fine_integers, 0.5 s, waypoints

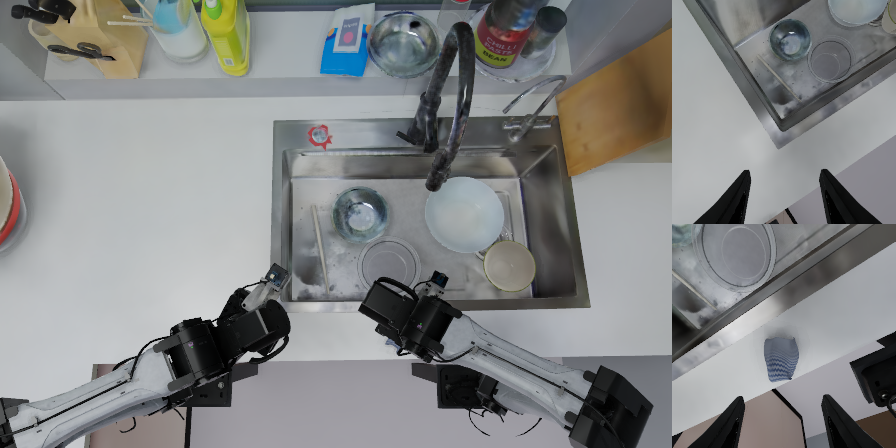R 102 -135 286, -2 0 -100, -51 -86 1, 65. L 143 122 341, 40 -23 -89, -53 -85 -2, 59. Camera 72 0 1239, 25 0 -97, 1 -100 0
10193,-13527,28574,30243,-8319,-253,6492,14298,12218,34062,28283,-8249,7036,5912

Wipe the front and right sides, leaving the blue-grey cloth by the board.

9465,-12687,27664,29703,-10077,-191,6587,13833,12294,33725,28062,-8509,6753,6032
